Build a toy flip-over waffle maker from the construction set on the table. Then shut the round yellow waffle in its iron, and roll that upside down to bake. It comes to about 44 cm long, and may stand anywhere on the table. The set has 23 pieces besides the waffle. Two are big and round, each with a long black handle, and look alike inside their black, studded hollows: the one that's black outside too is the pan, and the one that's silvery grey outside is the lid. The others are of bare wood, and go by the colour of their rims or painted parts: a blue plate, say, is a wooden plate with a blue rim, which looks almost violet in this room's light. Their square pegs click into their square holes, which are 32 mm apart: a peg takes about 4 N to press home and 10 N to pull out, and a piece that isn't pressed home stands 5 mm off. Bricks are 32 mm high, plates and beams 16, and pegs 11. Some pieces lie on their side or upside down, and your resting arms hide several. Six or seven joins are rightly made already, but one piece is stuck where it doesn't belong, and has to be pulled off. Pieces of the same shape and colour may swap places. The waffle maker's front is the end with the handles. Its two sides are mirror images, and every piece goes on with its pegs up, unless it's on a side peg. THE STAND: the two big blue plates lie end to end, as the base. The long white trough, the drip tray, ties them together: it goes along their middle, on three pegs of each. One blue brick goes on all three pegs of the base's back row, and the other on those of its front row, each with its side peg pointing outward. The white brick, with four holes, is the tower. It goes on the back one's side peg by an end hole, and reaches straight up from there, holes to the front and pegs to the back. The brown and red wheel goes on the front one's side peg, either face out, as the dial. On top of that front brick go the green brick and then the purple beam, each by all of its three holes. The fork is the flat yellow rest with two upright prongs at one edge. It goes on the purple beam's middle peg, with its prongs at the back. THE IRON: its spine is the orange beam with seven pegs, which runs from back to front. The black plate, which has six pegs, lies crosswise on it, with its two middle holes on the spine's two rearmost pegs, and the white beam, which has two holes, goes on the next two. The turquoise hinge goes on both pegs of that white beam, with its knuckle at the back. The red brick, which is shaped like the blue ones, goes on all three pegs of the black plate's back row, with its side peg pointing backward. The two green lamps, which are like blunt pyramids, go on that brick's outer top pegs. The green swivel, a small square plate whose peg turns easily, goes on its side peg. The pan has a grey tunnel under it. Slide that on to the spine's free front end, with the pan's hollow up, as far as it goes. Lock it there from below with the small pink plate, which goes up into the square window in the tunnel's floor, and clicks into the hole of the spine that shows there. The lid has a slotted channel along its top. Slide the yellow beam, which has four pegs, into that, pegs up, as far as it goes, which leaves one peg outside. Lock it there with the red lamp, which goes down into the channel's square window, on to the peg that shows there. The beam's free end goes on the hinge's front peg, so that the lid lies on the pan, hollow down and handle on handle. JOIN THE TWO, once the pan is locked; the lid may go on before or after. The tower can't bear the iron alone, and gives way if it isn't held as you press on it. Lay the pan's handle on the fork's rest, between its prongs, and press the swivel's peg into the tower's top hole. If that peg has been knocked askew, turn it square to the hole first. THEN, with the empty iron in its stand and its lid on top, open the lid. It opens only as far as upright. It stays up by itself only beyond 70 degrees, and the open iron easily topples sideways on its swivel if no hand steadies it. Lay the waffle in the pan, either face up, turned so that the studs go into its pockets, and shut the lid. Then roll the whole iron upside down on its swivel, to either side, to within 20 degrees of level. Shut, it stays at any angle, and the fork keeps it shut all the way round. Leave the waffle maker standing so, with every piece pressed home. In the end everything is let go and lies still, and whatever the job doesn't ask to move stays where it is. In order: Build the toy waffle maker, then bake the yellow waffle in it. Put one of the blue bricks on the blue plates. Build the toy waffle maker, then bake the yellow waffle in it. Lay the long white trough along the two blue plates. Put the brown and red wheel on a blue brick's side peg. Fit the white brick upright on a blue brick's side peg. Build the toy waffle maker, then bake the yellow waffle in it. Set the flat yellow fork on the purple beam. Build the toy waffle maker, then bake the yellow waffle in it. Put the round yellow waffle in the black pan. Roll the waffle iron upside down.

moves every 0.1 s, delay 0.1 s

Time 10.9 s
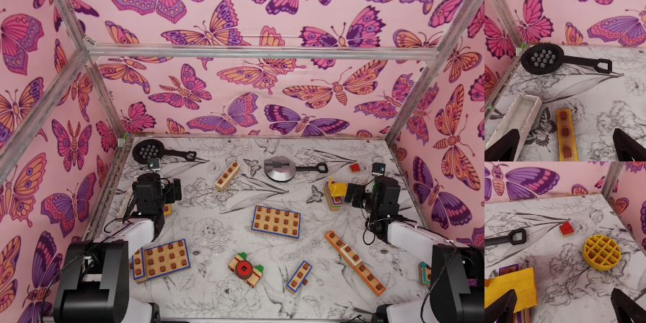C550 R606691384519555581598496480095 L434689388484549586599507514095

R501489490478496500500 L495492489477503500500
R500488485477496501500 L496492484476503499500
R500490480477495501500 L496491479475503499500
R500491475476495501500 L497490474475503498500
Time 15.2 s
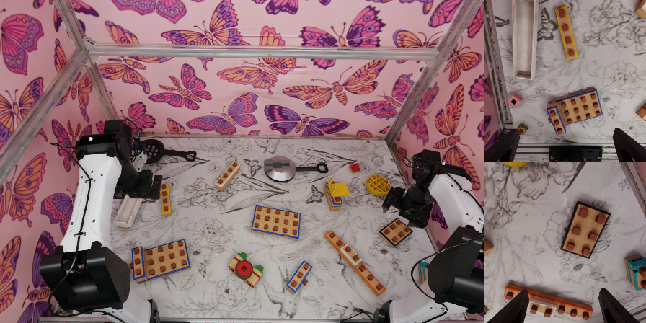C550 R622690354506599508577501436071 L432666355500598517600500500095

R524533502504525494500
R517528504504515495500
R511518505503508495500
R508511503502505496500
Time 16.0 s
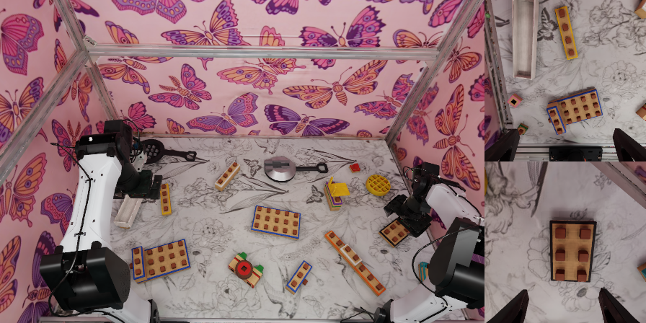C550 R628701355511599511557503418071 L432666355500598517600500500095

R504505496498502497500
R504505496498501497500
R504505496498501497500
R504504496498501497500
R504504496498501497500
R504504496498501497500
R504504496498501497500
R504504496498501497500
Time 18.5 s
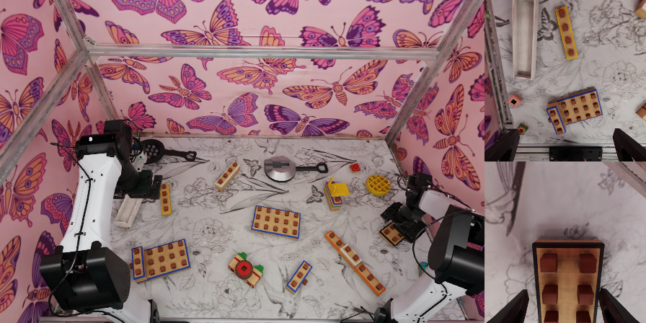C550 R632714356514599510556500417071 L432666355500598517600500500095

R500502499
R500502499
R500502499
R500502499
R500502499
R500502499
R499502499
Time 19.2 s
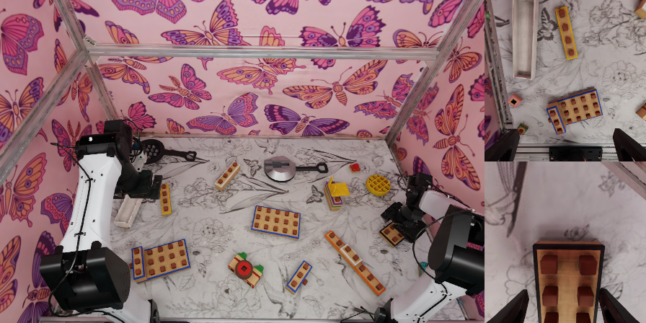C550 R632714357514598510556500417071 L432666355500598517600500500095

R499502499
hold
hold
hold
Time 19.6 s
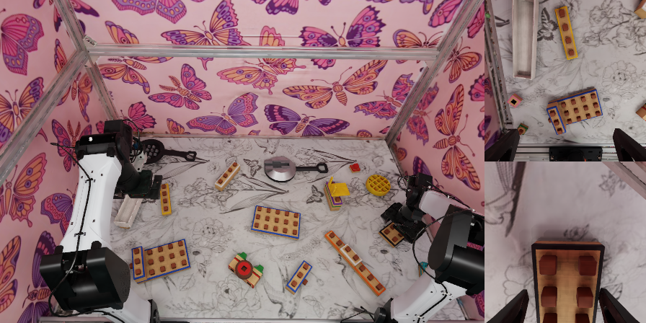C550 R632714356514598510557500418071 L432666355500598517600500500095

R499501500500500501460
R499501500500500501460
R499501500500500501468
R499501500500500501468
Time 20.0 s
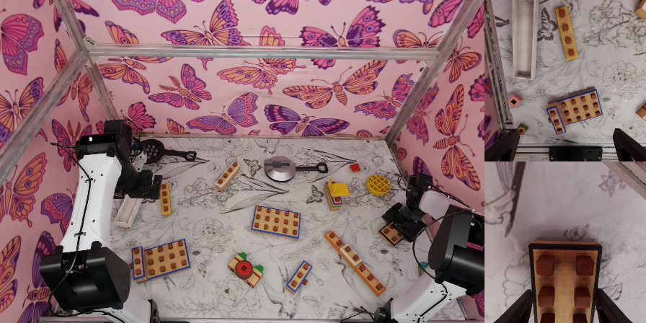C550 R632715356514598510557500418063 L432666355500598517600500500095

R499501500500500501468
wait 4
R499500500500500501514
R499500500500500500509
R500500500500500500507
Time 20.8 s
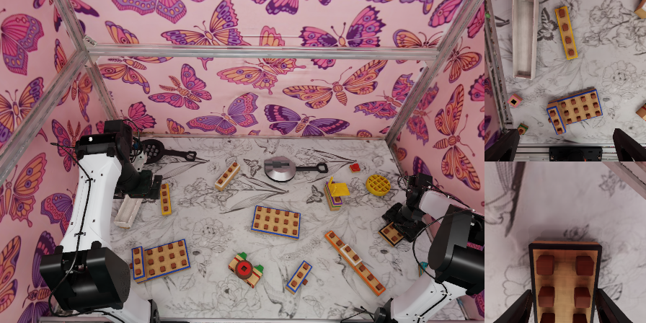C550 R632715356514599510557500418068 L432666355500598517600500500095

hold
R500498501
R499498501
R499498501
R498486499
R495473498
R494461497
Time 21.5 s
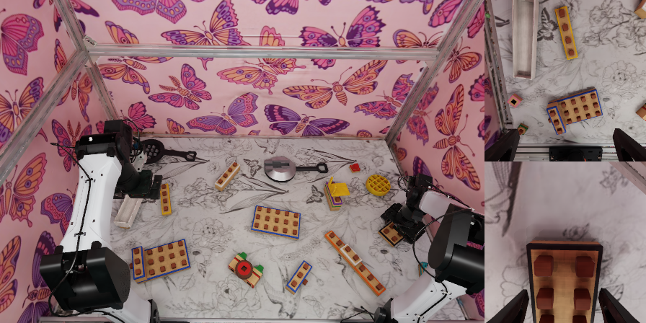C550 R632715356513599509557500418071 L432666355500598517600500500095

R494449499
R496456502504500498500
R496470501
R495484499
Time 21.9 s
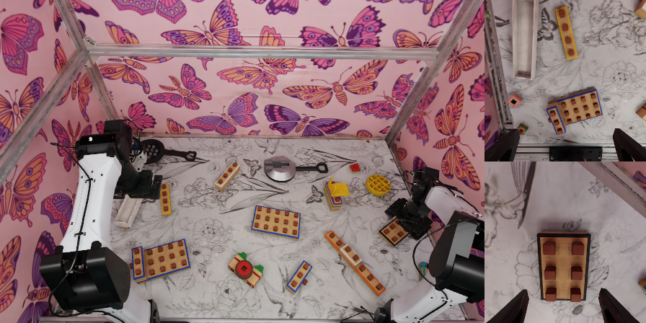C550 R631706355513599510557500418071 L432666355500598517600500500095

R496488500
R497487503
R497487504
R497487504503501499500
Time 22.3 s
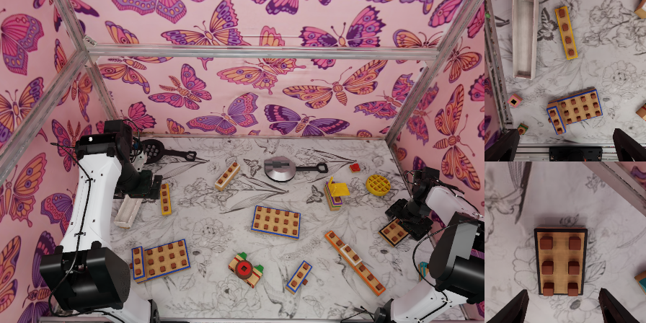C550 R631706354513599508557499418071 L432666355500598517600500500095

R497487504503501499500
R498487505503501499500
R498487505503500498500
R498487505503500498500
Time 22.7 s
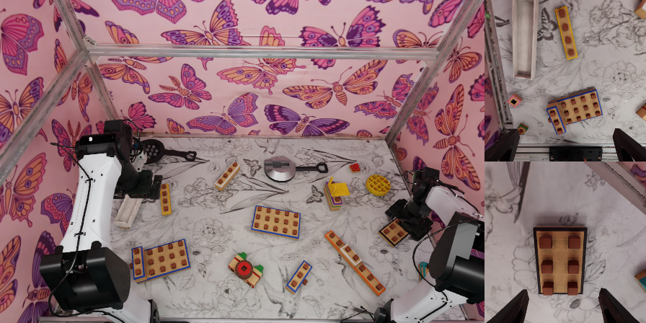C550 R631706354512599508557499418071 L432666355500598517600500500095

R498487505503500498500
R498487505503500498500
R498487505503500498500
R498487505503500498500
R500487505503500498500
R501489504503501498500
R502493502
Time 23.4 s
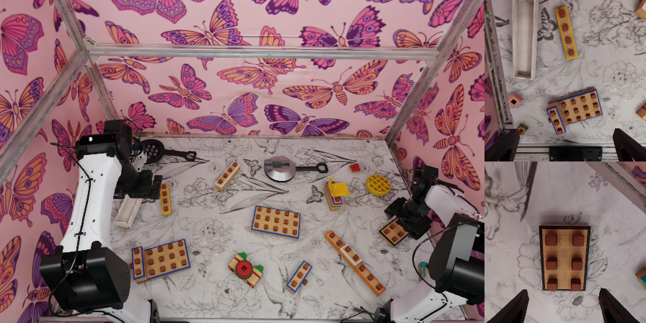C550 R630704355513599509557500418071 L432666355500598517600500500095

R501497500
R501497500
R501497501
R501497501
R502497501
R502497501
R502497501
R502507503501499499500
R503517504
R504525504
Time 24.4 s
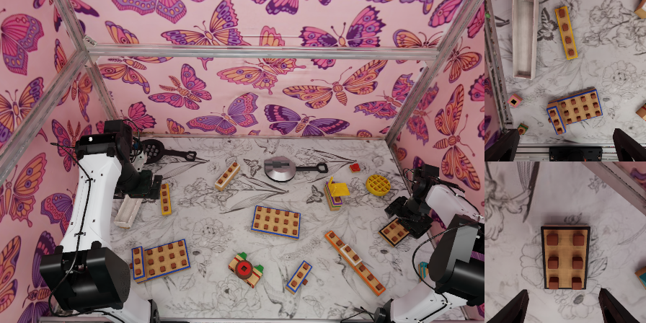C550 R630703355513599510557501418071 L432666355500598517600500500095

R504533502
R504532501
R504528501
R504522501
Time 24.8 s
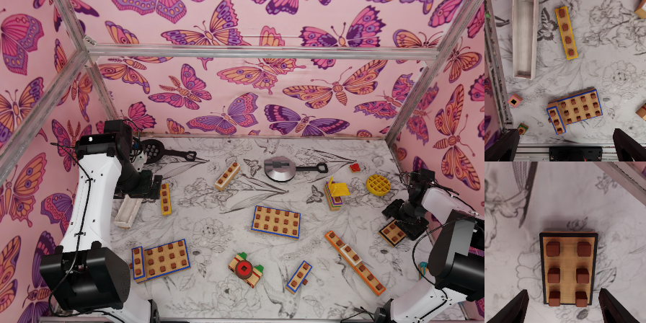C550 R630709356513599511557501418071 L432666355500598517600500500095

R504519500
R503516498
R502514496
R501513495497499501500
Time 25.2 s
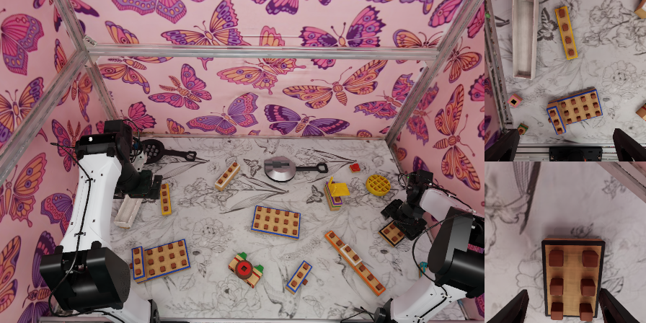C550 R631711358514598512557502418071 L432666355500598517600500500095

R501513494497499501500
R501513494497499501500
R500513494497499501500
R500513494497499501500
R500513494497499501500
R500513494497499501500
R500513494497499501500
R501511494497500501500
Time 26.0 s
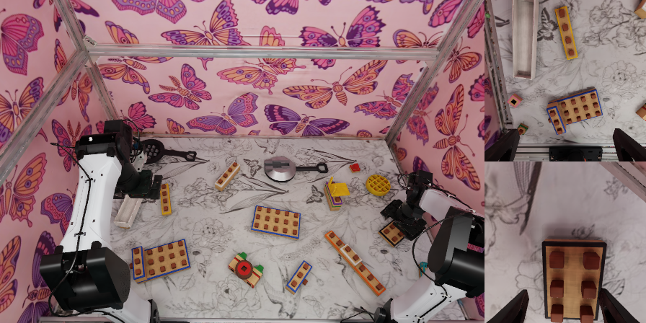C550 R631712358514598512558502418071 L432666355500598517600500500095

R501506497
R501502499
hold
hold
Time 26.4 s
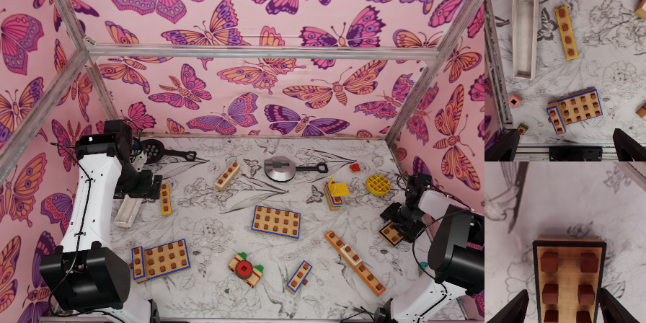C550 R631714357513599510558501418071 L432666355500598517600500500095

R500501500500500500460
R500501500500500500460
R500502500500500500476
R500502499499500500485
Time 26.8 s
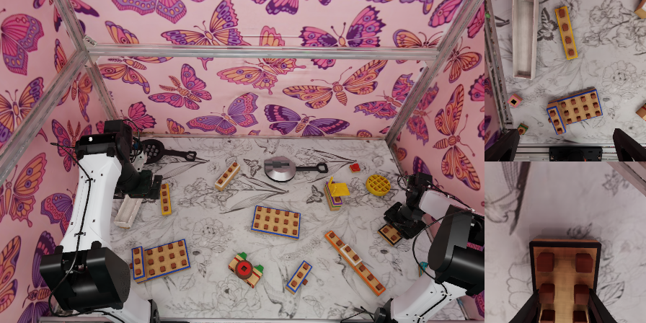C550 R631714357513599511557501418045 L432666355500598517600500500095

R500502499499500500485
R499502499499500500485
R499502499
R500502499
R500502498
R500502498
R500502498
R500502499
R500502499
R499502499
R500502499
R500502499
R500502498
R500502499
R500502499
R500502499
R500502499
R500502499
R500502499
R500502499
R500502498
R500502499
R500502499
R500502499
R500502498
R500502498
R500491498
R500481499
R484470501
R468462506500501501490
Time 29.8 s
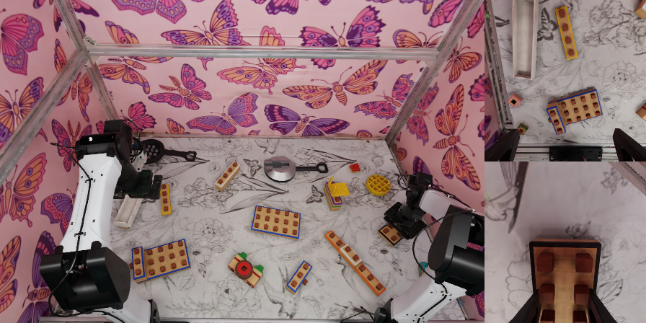C550 R631713356513599509557500418045 L432666355500598517600500500095

R444462506
R429463504503502500490
R424467494503505499490
R425471488503507499490
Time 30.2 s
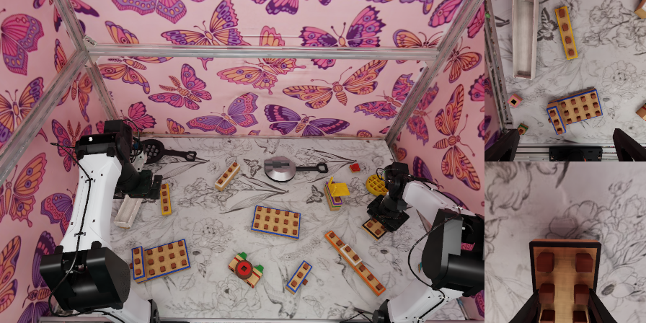C550 R612707359511599508562499421045 L432666355500598517600500500095

R429474479503509498490
R432476473503510498490
R444482470503510497490
R457488470503511497490
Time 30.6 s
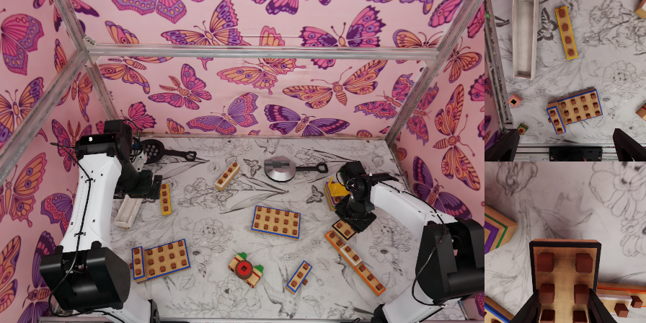C550 R586702354512599508563499422045 L432666355500598517600500500095

R480500478503510498490
R496507487503509498490
R504503495504507499490
R504496502505505499490
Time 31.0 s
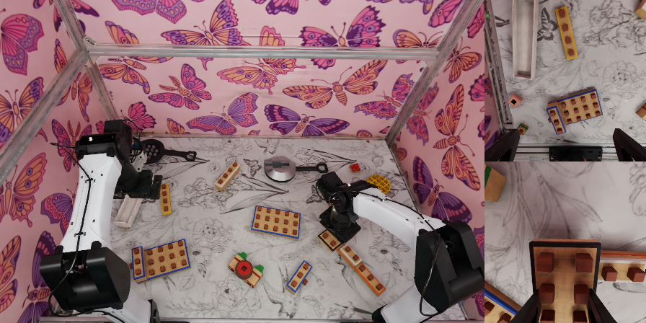C550 R577705347514599506559496419045 L432666355500598517600500500095

R502492505506503500490
R503491504505503499490
R503491503504502499490
R503491502504502499490
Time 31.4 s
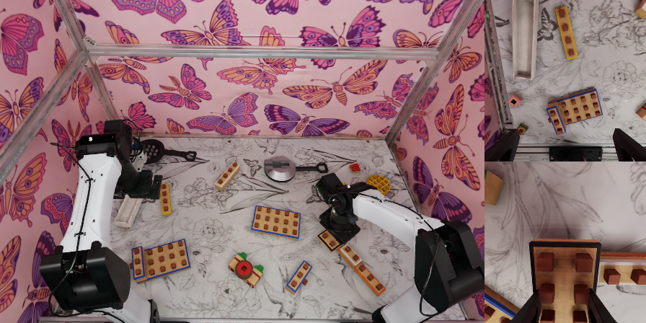C550 R577705348514599507557498418045 L432666355500598517600500500095

R503491501504502499490
R503491501504502499490
R503491501504501499490
R503491501503501499490
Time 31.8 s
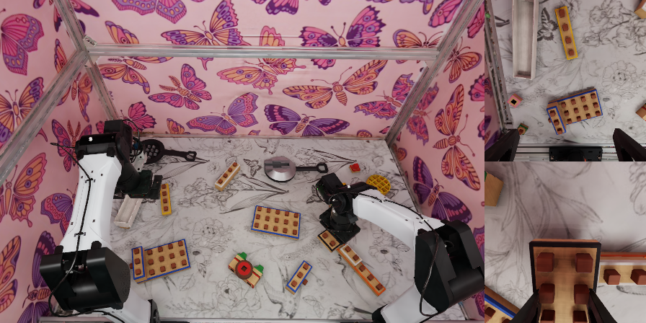C550 R577705348514599507557498418045 L432666355500598517600500500095

R504491501503501499490
R504491501503501500490
R503492501503501500490
R502492501503501499490
R502491501503501499490
R503491501503501500490
R503491501503501499490
R503492501503501499490
R503492501503501499490
R503491501503501499490
R503492501503501499490
R503491501503501499490
R503492501503501499490
R503492501503501499490
R503491501503501499490
R504495501503501500490
R505502500503500500490
R505505499503500500490
R504502499503500500490
R503498501503500500490
R503498500
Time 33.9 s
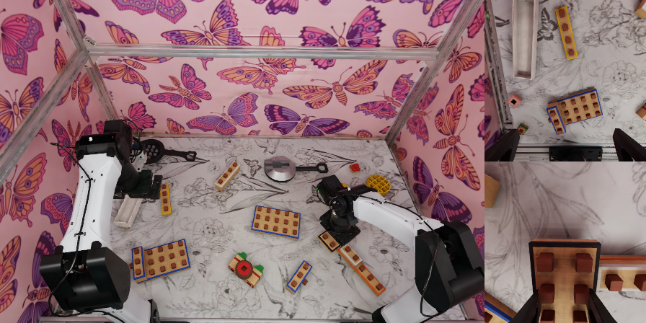C550 R578707348514599509556499417045 L432666355500598517600500500095

R503498499
R503498498
R503498498
R503498498
R503498498
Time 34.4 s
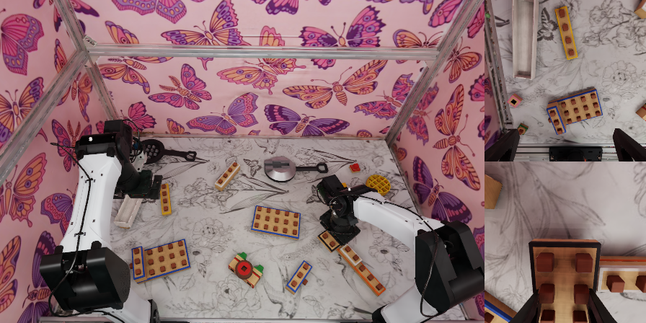C550 R578707348514599509556500417045 L432666355500598517600500500095

R503498498
R503498498
R502498498
R502498498
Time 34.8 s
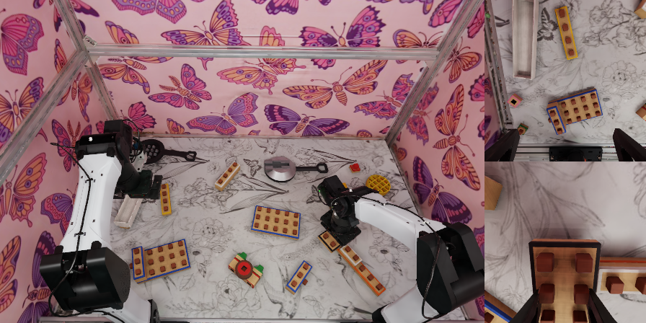C550 R578707348514599510556501417045 L432666355500598517600500500095

R501498499
R501498499
R501498499
R501498499
R501498499
R501498499
R501498499
R500498499
hold
R499498501
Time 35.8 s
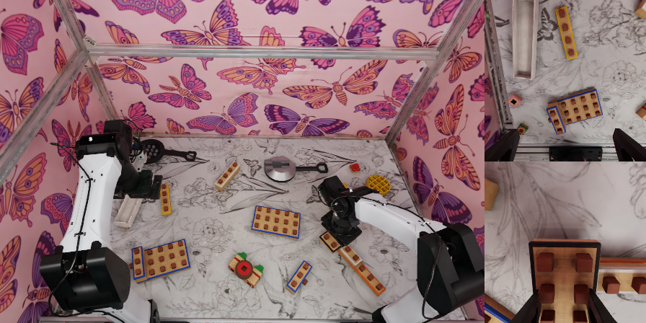C550 R579707347515598509556500417045 L432666355500598517600500500095

R499498501
R499498501
R499498501
R499498501
R499499501
R500500501
hold
R501501500
R500502501
R500503502
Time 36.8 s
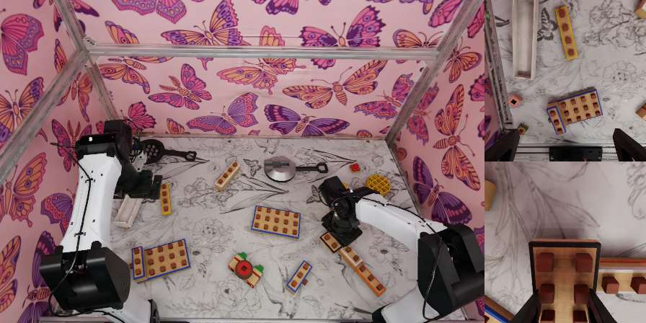C550 R579707347515598509556499417045 L432666355500598517600500500095

R499503502
R499504502
R499504502
R498505503
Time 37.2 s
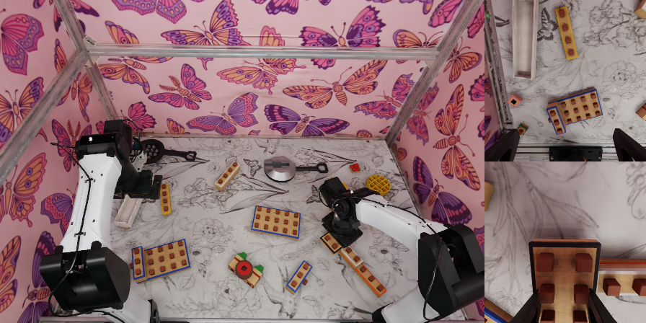C550 R579708347515598509556499417045 L432666355500598517600500500095

R498504503
R498503504
R498503504
R498503504
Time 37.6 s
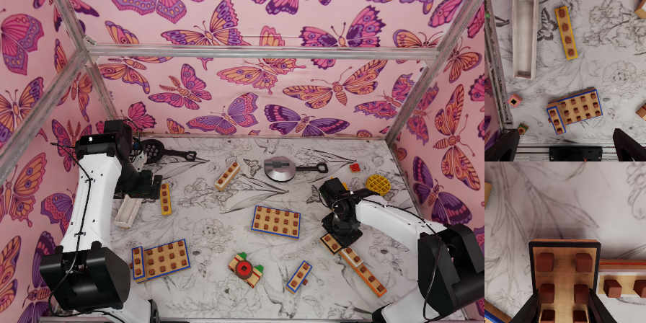C550 R579708347515598510556500417045 L432666355500598517600500500095

R498502504
R498502504
R498503504
R498503504
R498502504
R498502504
R498502504
R498503504
R498502504
R498502504
R498502503
R498502503
R498502503
R498502503
R498502504
R498502503
R499502503
R499502503
R499502503
R498502503
R498502503
R499502502
R499501502
R499501502
R499510495497500501490
R500518487494500501490
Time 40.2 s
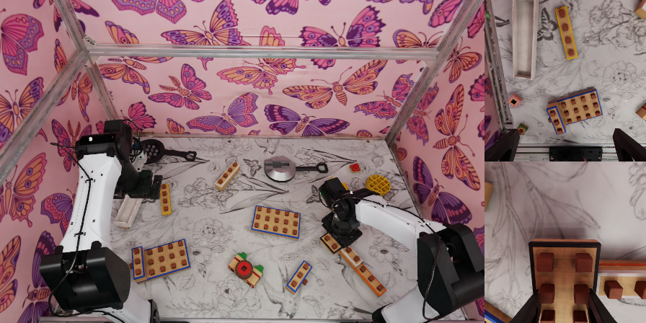C550 R579708347515598510556500417045 L432666355500598517600500500095

R500520484492500501490
R500522481490500501490
R500522478488500501490
R500522475487500501490
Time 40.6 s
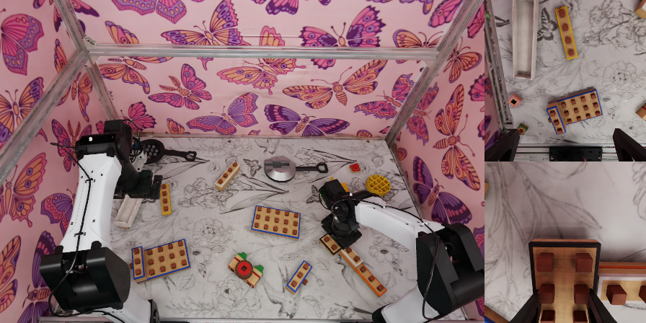C550 R579710347514598510556500417045 L432666355500598517600500500095

R500525472485500502490
R501527469484500501490
R501527469484500501490
R501527469484500501490
R501526470484500501490
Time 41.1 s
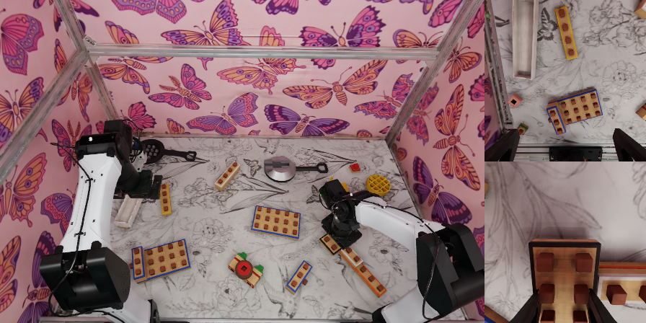C550 R579710347514598510556501417045 L432666355500598517600500500095

R501526471485500501490
R501517482490500500490
R500508493496500500490
R501502499499500499490
R500495506503500500490
R500495506
R500496505
R500498503501500500490
R500500501
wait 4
R500500501500500500518
R500500500500500500518
R500500500500500500514
R501501497
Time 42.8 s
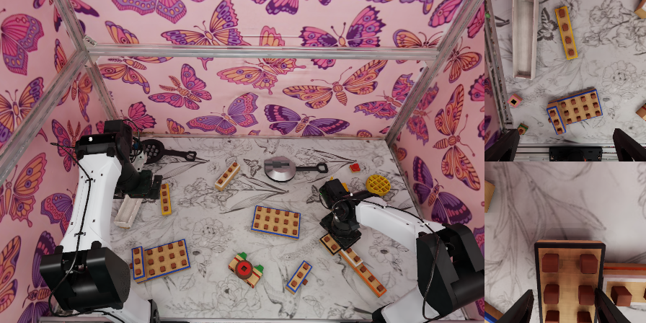C550 R579710348513598512556502417061 L432666355500598517600500500095

R501501497
R501501497
R500494496
R499487495
R498478494
R497470496
R488464495500499501500
